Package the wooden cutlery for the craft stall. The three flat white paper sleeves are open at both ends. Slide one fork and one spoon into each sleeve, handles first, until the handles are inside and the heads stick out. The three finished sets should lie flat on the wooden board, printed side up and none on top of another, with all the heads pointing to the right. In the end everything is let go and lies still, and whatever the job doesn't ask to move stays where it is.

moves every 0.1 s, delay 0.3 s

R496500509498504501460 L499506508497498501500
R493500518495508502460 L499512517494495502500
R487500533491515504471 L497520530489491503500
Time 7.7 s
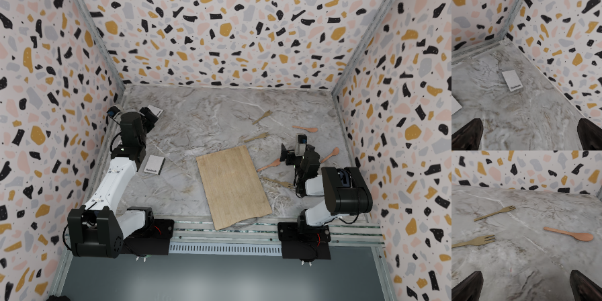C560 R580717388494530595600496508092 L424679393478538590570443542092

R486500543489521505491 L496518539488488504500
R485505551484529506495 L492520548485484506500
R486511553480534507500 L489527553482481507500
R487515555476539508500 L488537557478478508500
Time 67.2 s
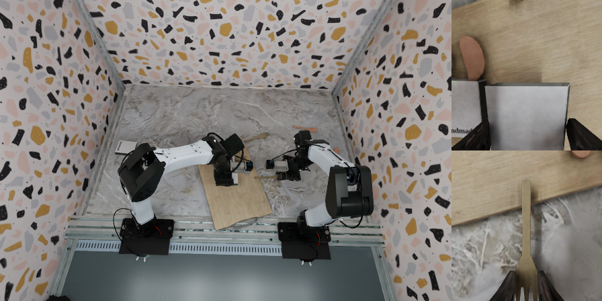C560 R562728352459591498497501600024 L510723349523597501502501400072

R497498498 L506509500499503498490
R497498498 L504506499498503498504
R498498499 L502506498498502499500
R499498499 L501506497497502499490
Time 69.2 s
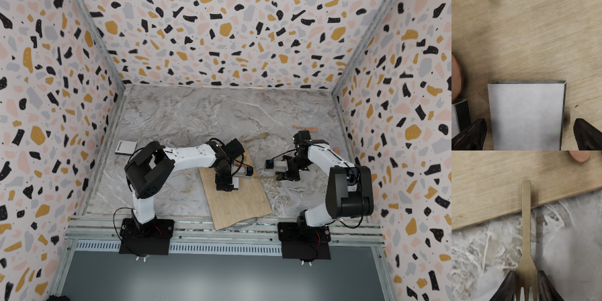C560 R561727352458591498498502600024 L511730348525597498497499400085

L502468502498495494500
L501464502494487486460
L501462502490481480460
L498464500487476475460
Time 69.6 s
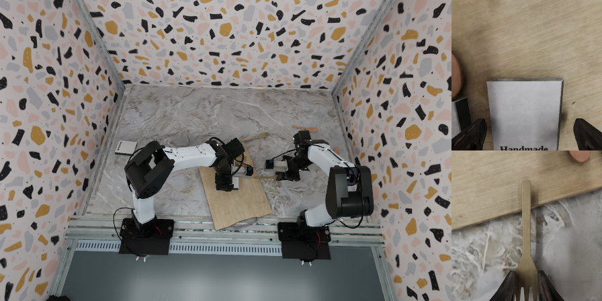C560 R561727352458591498498502600024 L511729348524597497497497400085

L497471497484474474460
R497501500 L496478496483474472463
R493502500 L496481498484474471484
R489504500 L498486501486476471500
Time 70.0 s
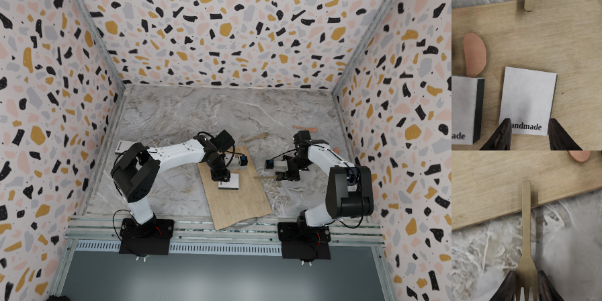C560 R561727352458591498498502600024 L508721349539592493514486402026

R485506500 L502488503488477472500
R484507501 L509489506490480473500
R484509500 L511489507492482475500
R485509500 L513491510497488481500
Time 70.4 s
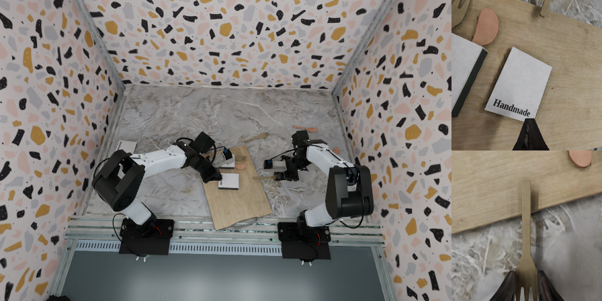C560 R559727352458591497497502600024 L502722346560580491535464414000

R486508500 L513493510501493486500
R487507500 L513496511504497490500
R488507500 L509504508503498493500
R490507500 L506509505502499495500
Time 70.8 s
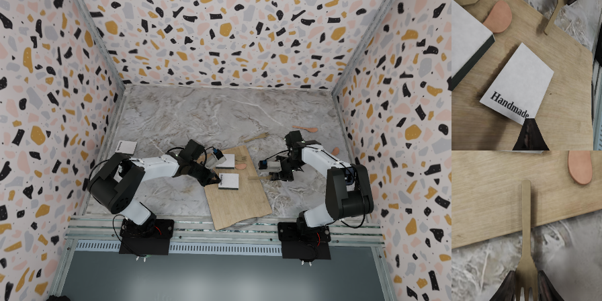C560 R554728352458591498496501600024 L502725346573568494542448426000

R492507500 L505509504502499496500
R495507500 L505505505503500496500
R496508501 L504505505503499497500
R498508501 L501505503
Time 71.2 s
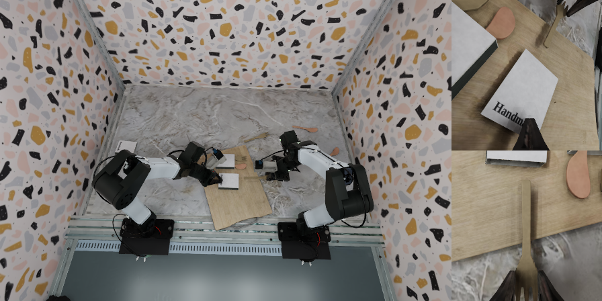C560 R551728352457590498496500600024 L503728347576565495541446426000

R498508500 L499505502
R499508500 L498505502
R499508500 L498505502
R500508500 L498505502
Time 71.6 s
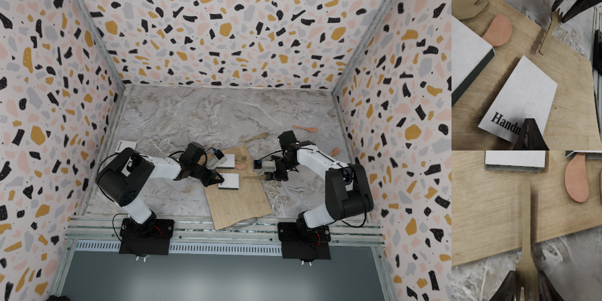C560 R550728352457590499497500600024 L505728347579561496538446425000

R500508500 L498505502
R500507499 L497505501
R501505499 L498505500
R501503500 L498504500
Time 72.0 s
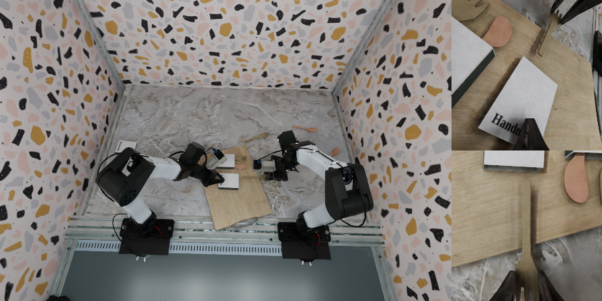C560 R549728352457590498497500600024 L505728348580561496537446425000

L497504500
L497504500
L498504500
L498504500
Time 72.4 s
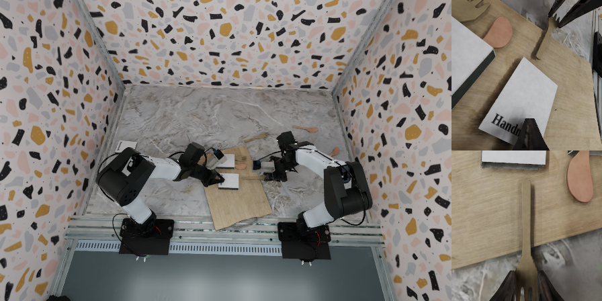C560 R549730352458591498497501600024 L505728348580560496537446425000

L498504500
R498499499 L497504500
R495499499 L497504501
R493499499 L497504501
R492499500 L498504500
R494499502 L498504500
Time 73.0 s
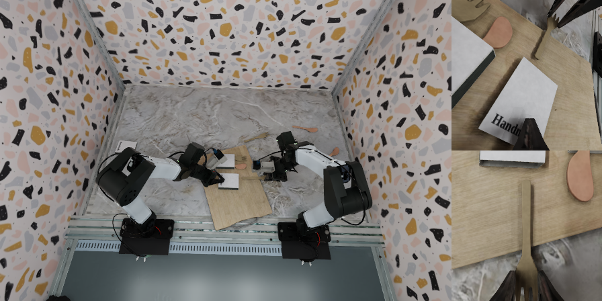C560 R549730352458591498497501600024 L505728348580560496537446425000

R495499503 L498504500
R497499503 L497504500
R497498503 L497504500
R498498503 L497504500
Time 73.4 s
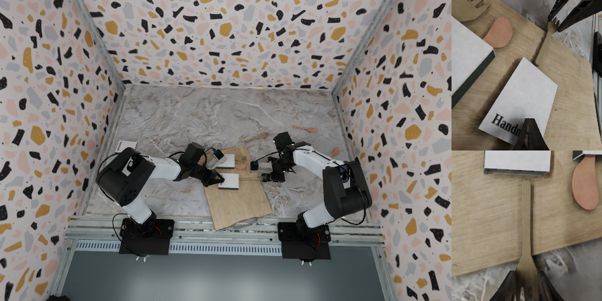C560 R547730351458591497497502600024 L505728348580560496537446425000

R499498503 L498504500
R499498503 L498504500
R499498503 L497504500
R499498503 L497504500
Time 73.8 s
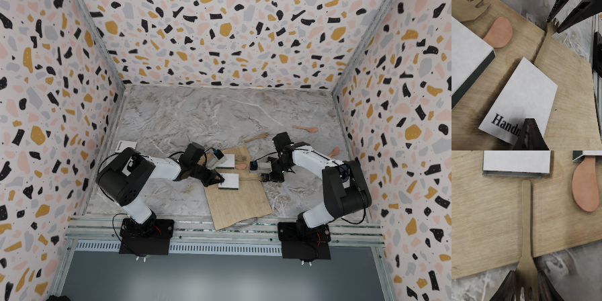C560 R547730351458591497497502600024 L505728348580560496537446425000

R499498503 L497504500
R499498503 L498504500
R499498503 L497504500
R499498502 L498504500
R499498502 L497504500
R500499502 L498504500
L497504500
L497504500
L497504500
L498504500
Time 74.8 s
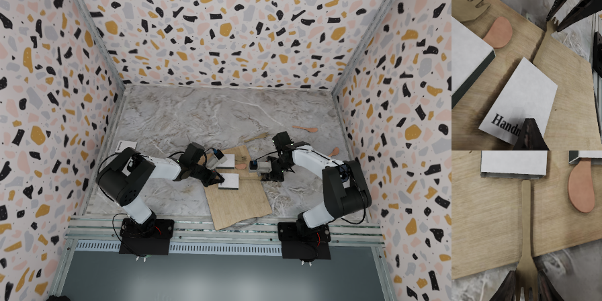C560 R546730352458591498498501600024 L505728348580560496537446425000

R499500500 L498504500
R497500500 L497504500
R495500500 L497504500
R494500500 L497504500
R492500500 L498504500
R491500500 L498504500
R492500500 L497504500
R492500500 L497504500
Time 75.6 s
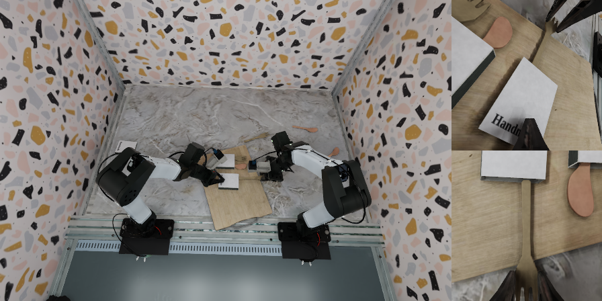C560 R545730352458591498497501600024 L505728348580560496537446425000

R492500500 L497504500
R491500500 L498504500
R490500500 L498504500
R490500501 L498504500
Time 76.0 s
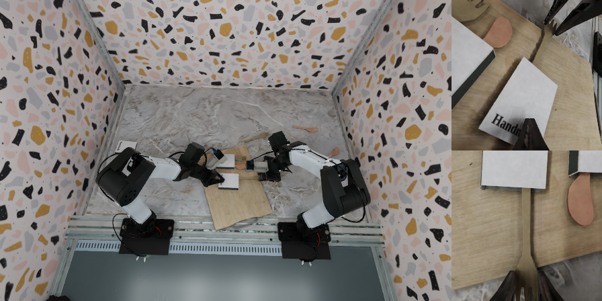C560 R543730352458591498497501600024 L505728348580560496537446425000

R490500501 L497504500
R490500501 L497504500
R491500500 L497504500
R490500500 L497504500
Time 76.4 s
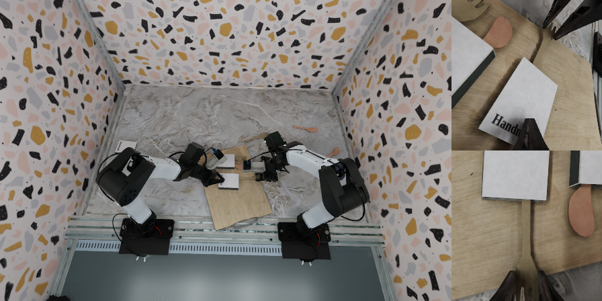C560 R540730352458591497497501600024 L505728348580560496537446425000

R490500500 L497504500
R490501501 L498504500
R490500501 L498504500
R490500501 L498504500
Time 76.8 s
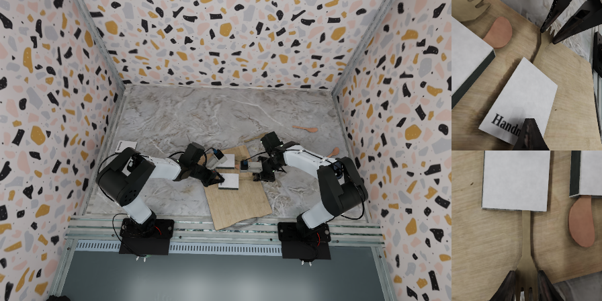C560 R537730351458591497497502600024 L505728348580560496537446425000

R490500501 L497504500
R490500501 L497504500
R490500502 L497504500
R490500502 L498504500
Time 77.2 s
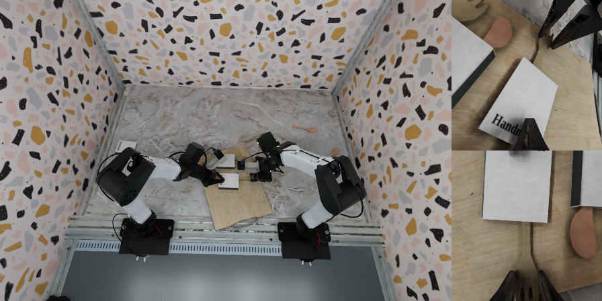C560 R534730351459591497497502600024 L505728348580560496537446425000

R490499502 L498504500
R490500501 L497504500
R489500501 L497504501
R489500501 L497504500
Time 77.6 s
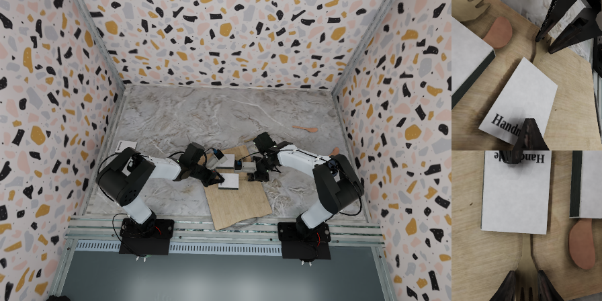C560 R531730352459591497497502600024 L505728348580560496537446425000

R489500502 L498504500
R490499502 L498504500
R490500502 L497504500
R493500501 L497504500
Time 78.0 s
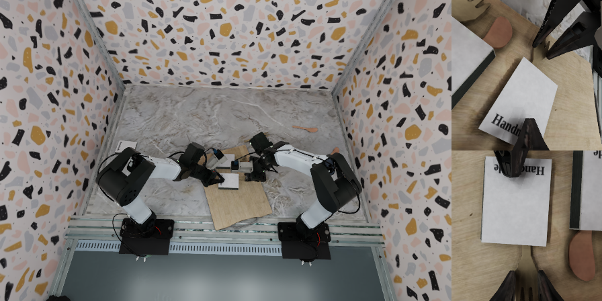C560 R528730351459591497497502600024 L505728348580560496537446425000

R495500501 L497504500
R498500501 L498504500
R498500501 L498504500
R498500501 L497504500
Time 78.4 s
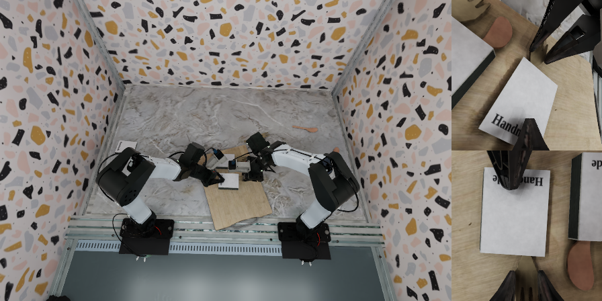C560 R526730352459591497497502600024 L505728348580560496537446425000

R498500501 L497504500
L497504500
L498504500
L498504500
L498504500
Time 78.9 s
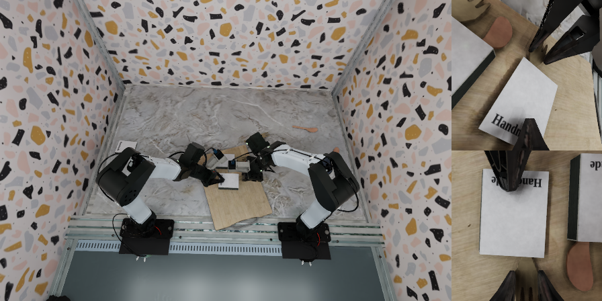C560 R526730352459591497498502600024 L505728348580560496537446425000

L497504500
R500500500500500500514 L497504500
R500500500500500500508 L497504500
R500499500500500500505 L497504500
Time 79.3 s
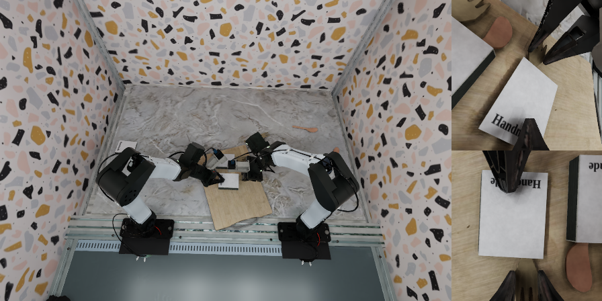C560 R525730352459591498498501600024 L505728348580560496537446425000

L497504500
R500495500 L498504500
R500491500 L498504500
R502482501 L497504500
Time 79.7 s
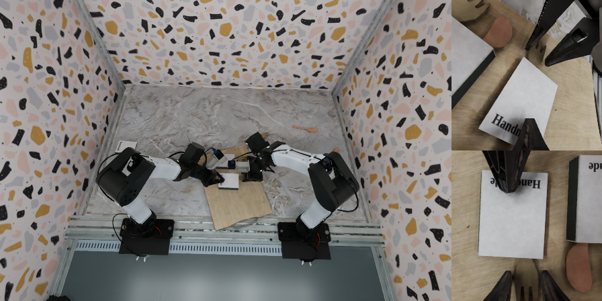C560 R525730352459591498498501600032 L505728348580560496537446425000

R505475501 L497504500
R516469507499501499500 L497504500
R527464514500502500500 L498504500
R544470526500504500512 L498504500
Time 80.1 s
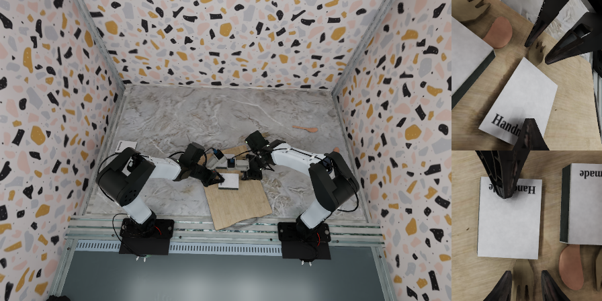C560 R525728353458591498498501600032 L505728348580560496537446425000

R555479532499504500512 L497504500
R562488536498504500508 L497504500
R563494537497502500500 L497504500
R563500538496501501500 L497504500
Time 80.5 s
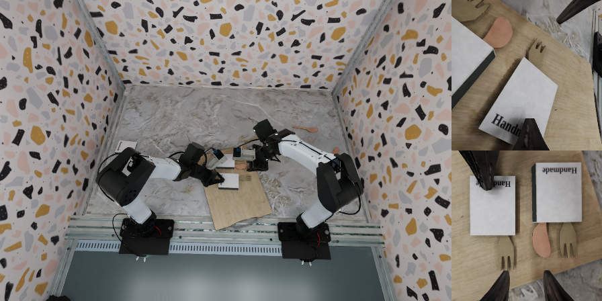C560 R533719362459591503504499600040 L505728348580560496537446425000

R563502537496501501500 L498504500
R562502538497501502500 L498504500
R561501538498501502500 L498504500
R560502538498501503500 L497504500
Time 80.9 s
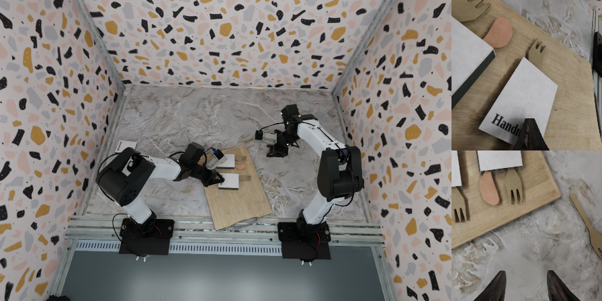C560 R552716376460592507514499599044 L505728348580560496537446425000

R559503537497502503500 L497504500
R559506536496503503500 L497504500
R558508536496503504500 L498504500
R555510532495503504500 L498504500
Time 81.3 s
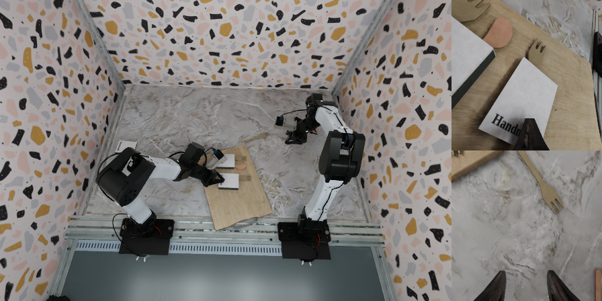C560 R577717396462592512523497597044 L505728348580560496537446425000

R551511528495503504500 L498504500
R542512517494503505500 L497504500
R534513508493502505500 L497504500
R522513494493501505500 L497504500
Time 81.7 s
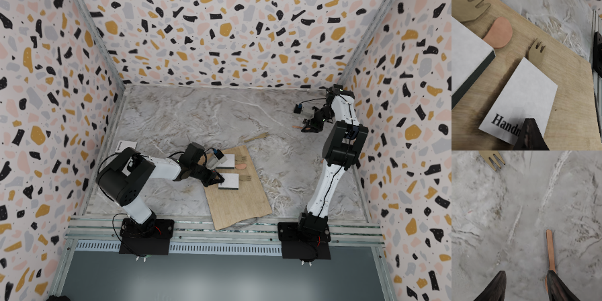C560 R599720413464592516530495595044 L505728348580560496537446425000

R514512486493500506500 L497504500
R505508480493499506500 L497504500
R501506485495498505500 L498504500
R498505488496498505500 L498504500
